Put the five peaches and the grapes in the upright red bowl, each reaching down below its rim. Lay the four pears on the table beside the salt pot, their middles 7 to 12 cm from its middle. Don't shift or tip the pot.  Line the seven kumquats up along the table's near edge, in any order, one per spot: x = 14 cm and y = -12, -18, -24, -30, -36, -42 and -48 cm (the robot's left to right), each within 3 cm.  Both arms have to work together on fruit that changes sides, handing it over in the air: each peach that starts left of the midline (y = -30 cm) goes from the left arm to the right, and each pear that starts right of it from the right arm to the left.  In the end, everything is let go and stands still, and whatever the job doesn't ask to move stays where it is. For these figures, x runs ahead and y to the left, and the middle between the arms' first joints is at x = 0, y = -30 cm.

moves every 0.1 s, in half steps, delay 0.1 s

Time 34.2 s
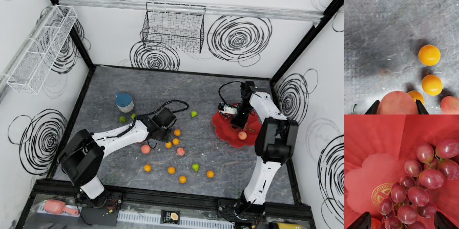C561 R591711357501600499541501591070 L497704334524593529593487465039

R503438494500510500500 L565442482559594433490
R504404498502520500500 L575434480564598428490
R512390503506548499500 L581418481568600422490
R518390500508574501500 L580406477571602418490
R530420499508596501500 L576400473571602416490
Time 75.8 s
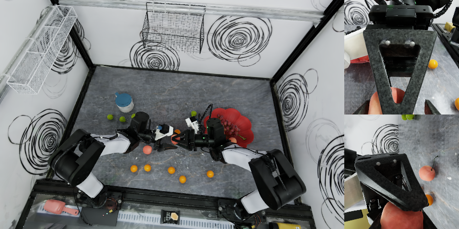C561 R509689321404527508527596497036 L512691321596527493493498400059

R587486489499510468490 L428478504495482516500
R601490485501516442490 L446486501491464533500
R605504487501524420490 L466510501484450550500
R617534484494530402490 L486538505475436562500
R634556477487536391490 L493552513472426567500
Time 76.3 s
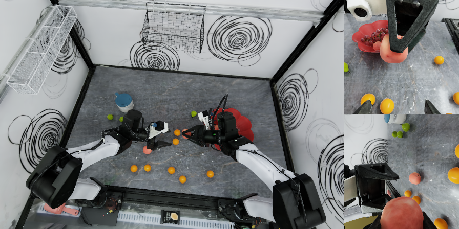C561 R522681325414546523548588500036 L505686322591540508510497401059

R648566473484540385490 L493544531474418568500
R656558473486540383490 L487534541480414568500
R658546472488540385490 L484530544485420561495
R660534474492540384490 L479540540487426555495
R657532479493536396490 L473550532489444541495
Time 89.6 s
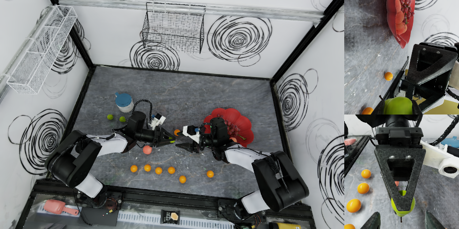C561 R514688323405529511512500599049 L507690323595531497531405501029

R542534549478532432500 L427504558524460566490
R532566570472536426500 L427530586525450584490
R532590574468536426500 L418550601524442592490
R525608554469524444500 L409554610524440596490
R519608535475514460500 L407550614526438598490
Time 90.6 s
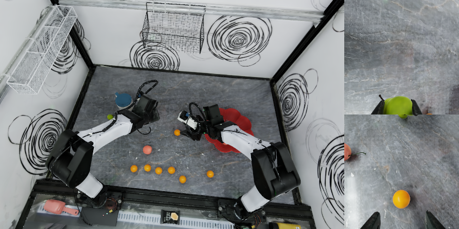C561 R520700341430567525534501594049 L482697361515580558593469520029

R494536499496500494500 L397518615529448576490
R497524494 L411524590521464554490
R497522492496500496500 L426526573515476535490
R499524490494500497500 L444522551512486519490
R499524490494500497500 L467516541511492511490
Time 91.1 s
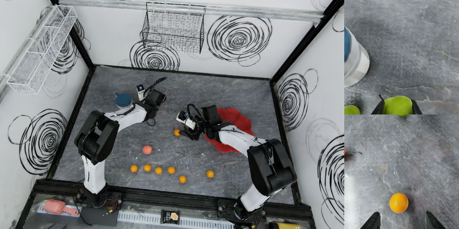C561 R518702343430567526534499594049 L468706379472571564591500541029

R501524490494500495500 L486504529508496505490
R501522490494500497500 L494496521506498505490
R501514492 L493490515506498503490
R501508494 L493490513506498503490
R502504498 L491492511504498504490
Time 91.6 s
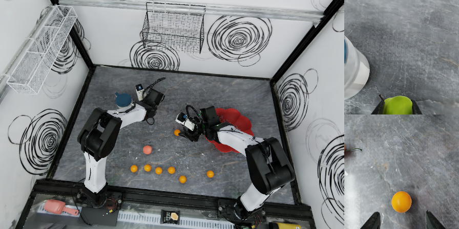C561 R518705342431568524534501594049 L466709382470569565591500542029

L491492509504498504490
L491494509
L493496507
L496498504
hold
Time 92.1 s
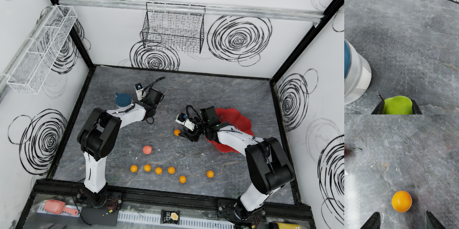C561 R518705342431569524534501594049 L465708383468568566591501542029

hold
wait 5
R490524503 L499518506
R478548506 L495536514
R469566509 L492550521
R465564515 L490556523
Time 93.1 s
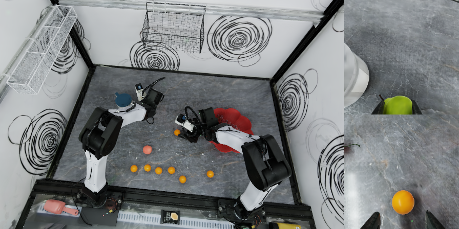C561 R517711341432570522534504594049 L465711384468567566590502543029

R472538522508502501500 L496538518
R478516526512502503500 L501522516
R484498523510502503466 L507506511504502496518
R489498517508502501466 L509502507502502496518
R491496513504502502482 L510486497500504496515
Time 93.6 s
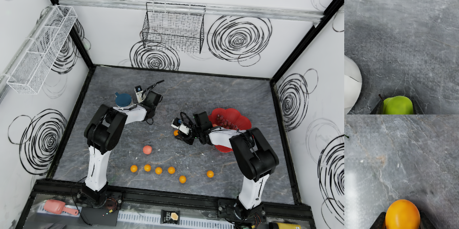C561 R514719342432570522533503594031 L463717387466567566590502543038

R493496511504502502488 L511470487
R501480508504502500488 L519436458496526498500
R506464505504500500488 L526402432492548499500
R529430484502496496490 L529390389488578499500
R549396466501492494490 L537400366486600499500
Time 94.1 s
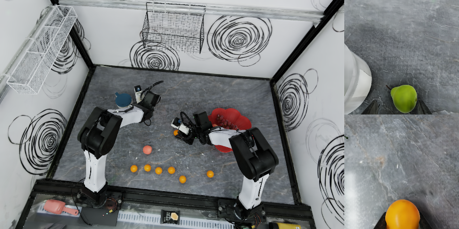C561 R514719341432570521533504594028 L463710382473568568594504534046

R566386428503484490490 L537446346482614502507
R580400397503480488490 L539480344480622504507
R582448359495474484490 L539496342480626504507
R579482339490470481490 L537498340482628502500
R574494337490470481490 L538496330480630502505
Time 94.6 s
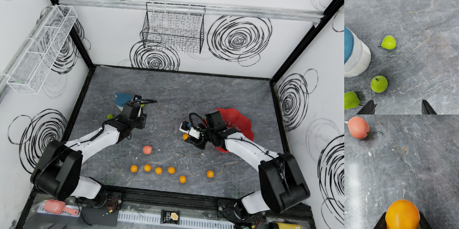C561 R526702327436574518526499597028 L465698355514575565596507471054

R573494339492470483490 L535500320478632502500
R568496350495474484490 L535512318478620502506
R566504358495478486490 L532526315476606500500
R549522387493484491490 L531542343478576498500
R533536415493490493490 L528550375482550496500
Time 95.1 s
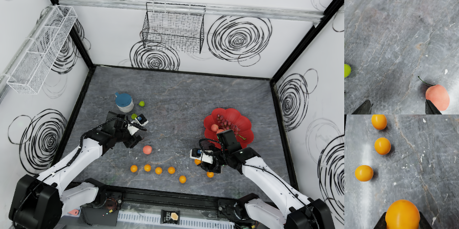C561 R538701299441580507511500599028 L468696330545580539558507419061

R514540453496494494490 L527550417485530493500
R502538478 L524546448489518493500
R496518496 L522526472493510491500
R494506504 L520512480497508490500
R497498506 L516506481497508488500
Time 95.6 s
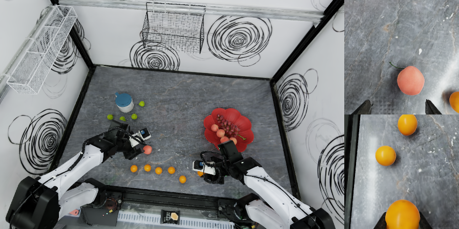C561 R541708290443582502508503600028 L470704320548583528546503411061

L514504479495508490500
L514506477493506491500
L514506475493508491500
L510504479495506492500
L509500485497504494500
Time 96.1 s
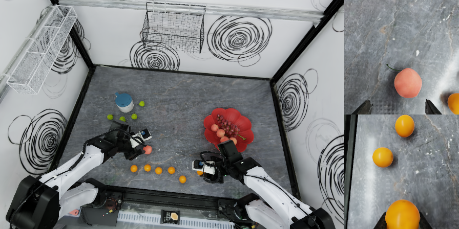C561 R541708291443582503508502600028 L471705319550582526545502411061

L507496493
L504496500
hold
hold
hold
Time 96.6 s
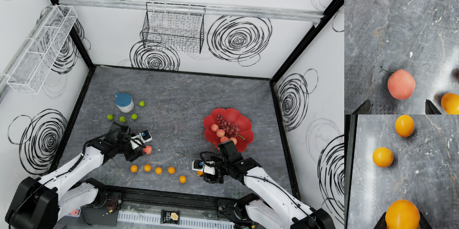C561 R541708291443582504508501600028 L472704317553581525543500410061

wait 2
R500520498 L510524503
R498540498 L521548506
R492554501 L527568508
R487554509 L524570518
R483536517504502504490 L518546527508494499500
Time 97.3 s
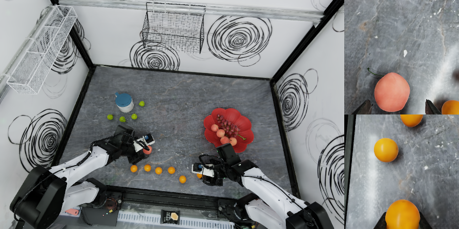C561 R541714289444583501507504600028 L475713315552583521541496409061

R484520521508502505490 L517526531510494497500
R488506521508502505521 L513506529512496497500
R491502517506502503521 L506502522508496499500
R499484512502504502515 L501502514506498501500
R508470505500508502500 L499504508
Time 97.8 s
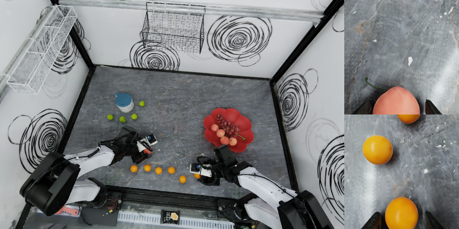C561 R539718290443582503508502600048 L478717318554581524543498410061

R517432509489532511500 L497506506
R521400516480556522500 L494508504
R513392531461576537500 L496506502500498504461
R497402532446584551500 L496504502500498504461
R481428536431580560506 L498500502500500502477
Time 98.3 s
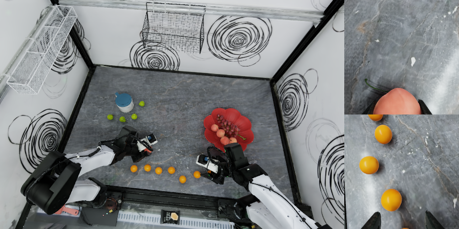C561 R542705294437576517535508593048 L477718319553581525543499410042

R468440543430576568506 L500500502500500500483
R461442558430568572507 L496482498500500500483
R456438568434562574500 L492466497500500498483
R458440568432552574505 L495428492503510486490
R458438568432544574500 L505396494506520473490
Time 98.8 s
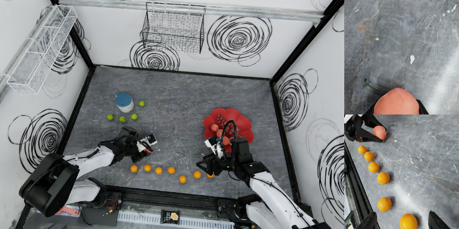C561 R538698302422560520560560553057 L476716318553581525543500410039

R460434570432536572505 L546386496506534457490
R462432569432528570500 L588390495507546445490
R458432570441516561505 L624414491507556437490
R454426572452506552500 L644426498508556431490
R447430565475492538500 L655422509516556426490
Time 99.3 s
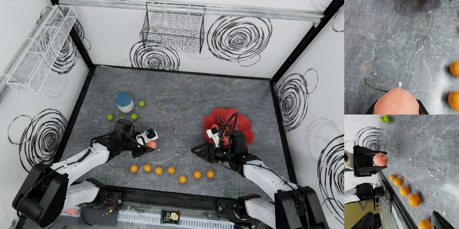C561 R531694311410539517540592500064 L486702319574566516527494404039

R444442551492480527500 L654410519521554420490
R446460531504480518500 L625404526522544428490
R451474518507486511500 L594408520523536438490
R471478511509492509500 L557420511518524454490
R483478513511496507500 L535436505515518469490
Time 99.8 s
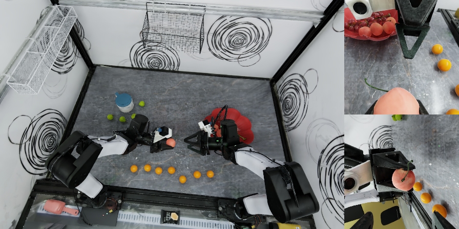C561 R522690317405530508530595490065 L508697321593537497500493400039

R493480517511498507500 L520452500510512479490
R495482516510498505500 L514462501507510485490
R495484514510498505500 L510470501505508490490
R495486514510496505500 L510474499503508492490
R495486512510496503500 L508480499503506494490
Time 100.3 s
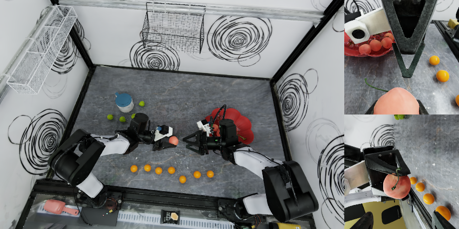C561 R521689318405529508528595491065 L511692321596529495495498400039

R497486510508498503500 L504488500502504496490
R498488504508498503500 L502494498
R500494500
hold
hold
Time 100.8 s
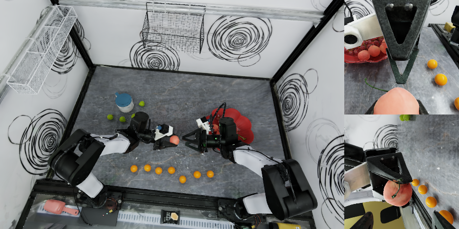C561 R520687320404527508526596495065 L512690321596526493493499400039

hold
hold
R476504500
R452504504
R434510508
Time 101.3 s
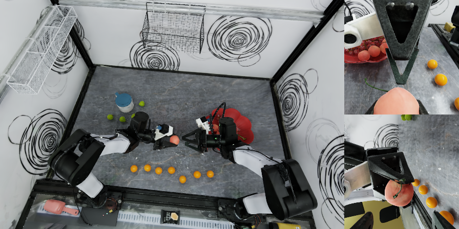C561 R519687319404526507526597497065 L512690321596526493493499400039

R431514516496506496500
R448508525498510498500
R464500527500512498500
R482498526500512500500
R490498521500510498500
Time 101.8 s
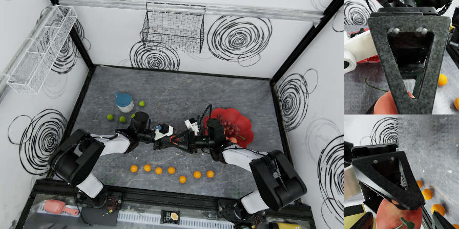C561 R508689318404527504527596497065 L512690321596526493493499400039

R493500517500508498500
R495502514500508498500
R495502512498508498500
R495502510498506498500
R497502508498506498460
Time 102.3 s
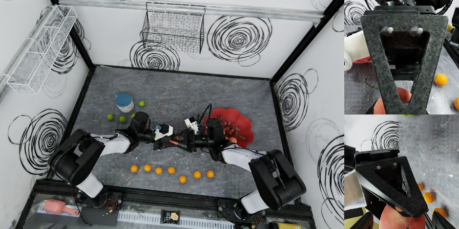C561 R508689320404527506527596496065 L512690321596526493493499400039

R499502508500504500460
R499500506500502500475
R498500504500502500484
R500498504500502500485 L500500500502500500524
R500498504502502500485 L500500500502500500524
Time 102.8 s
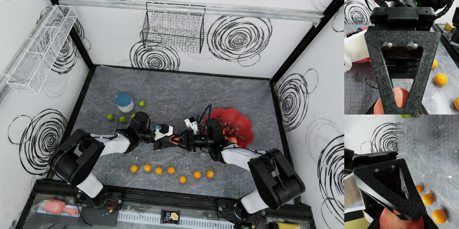C561 R508689320404527507527596495038 L512690321596527493493498400041

R516494501 L484496501502496500519
R532490495 L468492505500490500500
R562486497499504488490 L448488498497480512500
R590482494498510474490 L431496490490470527500
R609486507496520452490 L456518452487480557500
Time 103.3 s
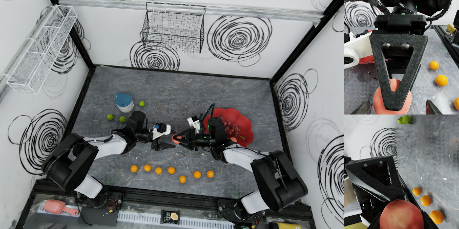C561 R512688323405530512530595494038 L508686322596527498498501400062

R618500518492526432490 L485544419481492584500
R635526531485534417490 L514574382487514609496
R653550533478538410490 L521586366496530623500
R667560530474542406490 L507596365510538620494
R671556528474542404490 L493604374518544613500
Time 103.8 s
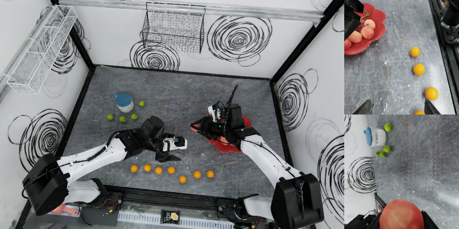C561 R533682336428561533560579487038 L517683302576564492489501401058

R671554530472542404490 L474602410517536583495
R675550531472544404490 L471588442513526555500
R679544533474544404490 L470578480509512533500
R681536533476546406490 L482570496506504520500
R675536531477540416490 L490570499503502514500
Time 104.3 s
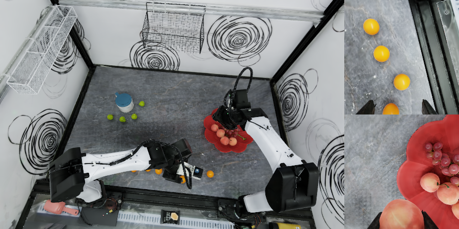C561 R561687350481589541585536460038 L519696286544589485468500405054

R671534532480536425490 L492570499501502510500
R642542518481524447490 L492556499501500508500
R611546509485514465490 L492542499501500506500
R568544496488504481490 L490530499
R540540495491500489490 L490528499499500506500
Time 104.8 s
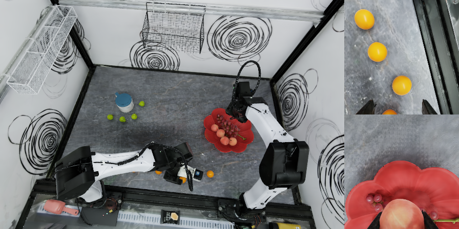C561 R586694359520591535582504443038 L519702286542590486467501406054

R521530488491498493490 L486530499499500508500
R516528481490498495490 L484530497499500508500
R516526475488498495490 L486528497499500508500
R516526473488500497490 L490518499
R516526471486500497490 L496508502
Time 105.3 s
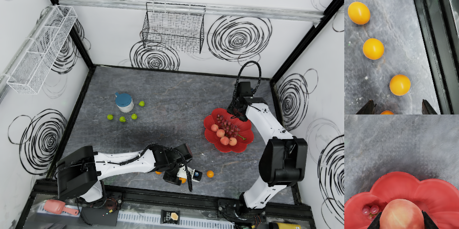C561 R588695362522590537583503444038 L518705285540591486467500406054

R516526471486500497490
R514520473488500497490
R508514479490500497490
R503510484492500499490
R501504492
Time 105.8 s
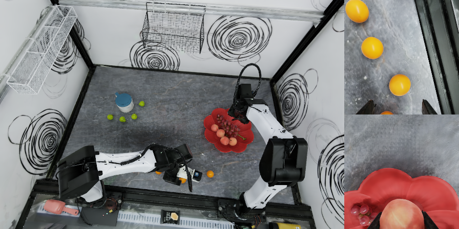C561 R590698359523591533583499444038 L518705285539591486467500406054

R500502496
hold
hold
hold
hold
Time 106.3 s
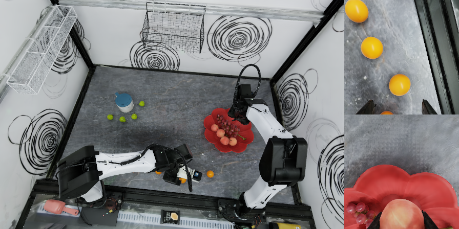C561 R590698358523592531583498444038 L518705285539591486467500406054

hold
R500498502
R500498502
R500498502
hold
R501516506 L506524497
R503536510 L510548495
R505550512 L516566495
R505560512 L520568496
R505546512 L526546500501500494500
R503528514506498499490 L526526504503498492500
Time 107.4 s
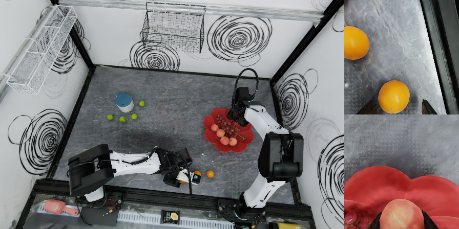C561 R590706358524593529582497443038 L517717284536592484466497406054

R501512514508498499520 L522508504503498492461
R499504510506498499520 L516500503501498494461
R498490504504498500515 L510500501500498496479
R496478498 L506500499500496498486
R491444491 L502484500500496498486
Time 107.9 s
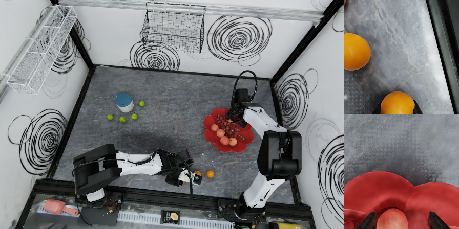C561 R591708360524592531582498443057 L520719285538591486465500406030

R487410485 L498468502498496500486
R483374483 L493432511
R483352483508500501500 L490396521
R482374481506500499535 L503386538
R482410475502500500535 L511398553501500494490
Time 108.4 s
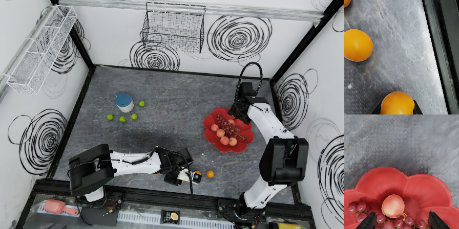C561 R590694358524592532582498444064 L518712286537592486467499406030

R486452475498500500519 L508450542
R490472479 L504492524496504502490
R491472489 L504518504494506503490
R490470497506500501500 L510526497494504501490
R490468501508500501500 L512510499496504496490
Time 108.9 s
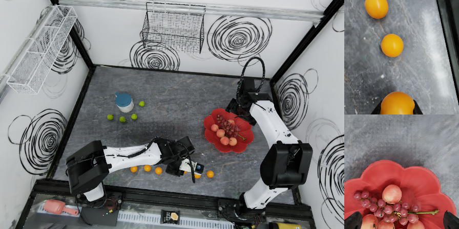C561 R590689355524593528583496444091 L520707293537592487468500405030

R490468503508500501500 L512498499497502492490
R492470503508500501500 L510494499497502494490
R494476503508500501500 L508494497497502494490
R496488500 L506494497
L506494497
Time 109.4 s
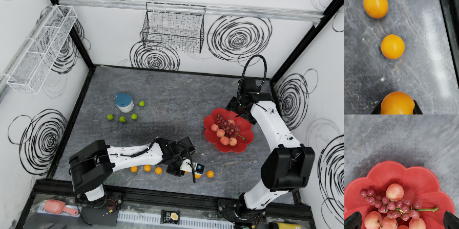C561 R589685355524592532583498444091 L521709293538592487467500406030

R498506500 L504496498
R500506500 L502496498
R500506500
R500506500
R500506500
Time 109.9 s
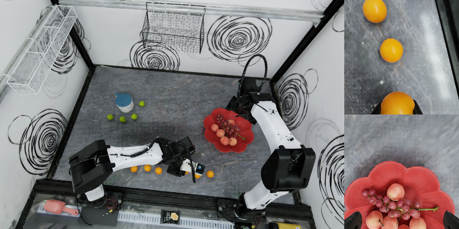C561 R588684355524592532582499443091 L521708292539591486466500406030

R500506500
R500506500
R500506500
R500506500
R500506500 L502516500
R500506500 L502536500
R500506500 L506552499
R500506500 L510560499
R500506500 L512550501
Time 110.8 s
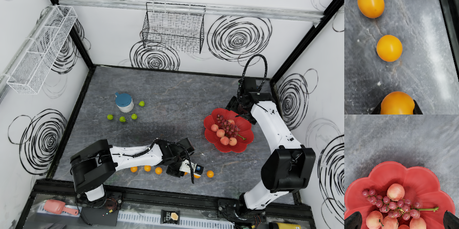C561 R588684356524592533582499443091 L521713292539591486466500406030

R500506500 L514536499
R500504500 L512518499500500500519
R500504500 L510512497500500500519
R500504500 L502492498500500502515
R500504500 L496472500
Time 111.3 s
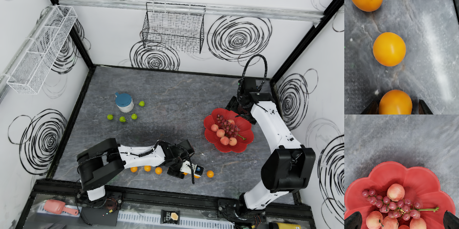C561 R588684356524592533582499443091 L522717293540591486466500406047

R500504500 L486426503
L478378506
L485366511502500498540
L487384509500500498540
L482442498496502504526
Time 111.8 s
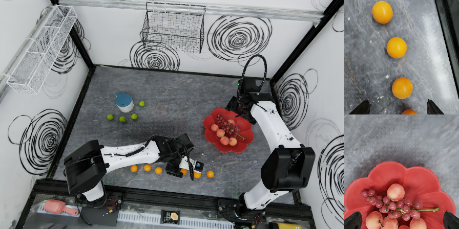C561 R588685356524592532582499443091 L521702295542590488467502406075

L479482490495502510505
L485494491497502508500
L494490495
L500488498
L502488498
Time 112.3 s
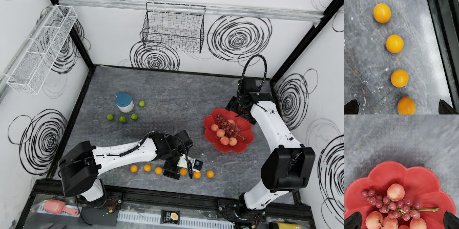C561 R588685356524592532582499443091 L518699294539591486466499406090

L504488500
L506488501
L504492500
L502496500
hold
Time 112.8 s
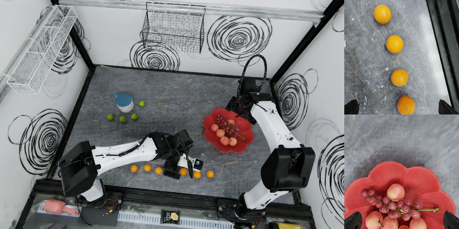C561 R588685356524592532582499443091 L518697294539591485466499406090

hold
hold
hold
hold
hold
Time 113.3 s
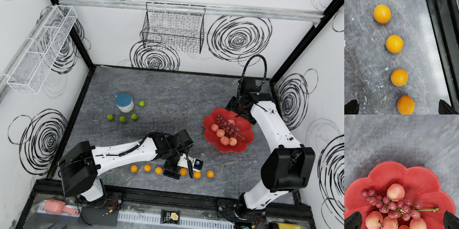C561 R588685356524592532582499443091 L518697294539591485466499406090

hold
hold
hold
hold
hold
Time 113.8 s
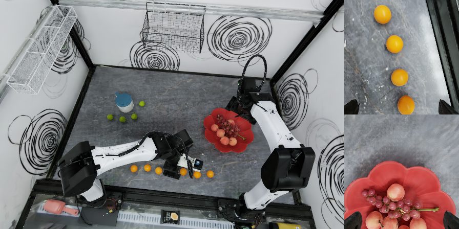C561 R588685356524592532582499443091 L518697294539591485466499406090

hold
hold
hold
hold
hold
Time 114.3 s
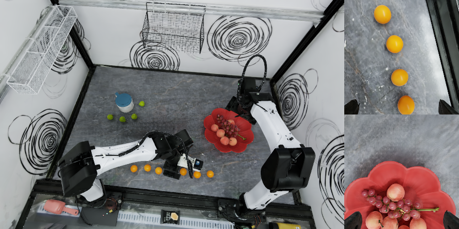C561 R588685356524592532582499443091 L518697294539591485466499406090

done
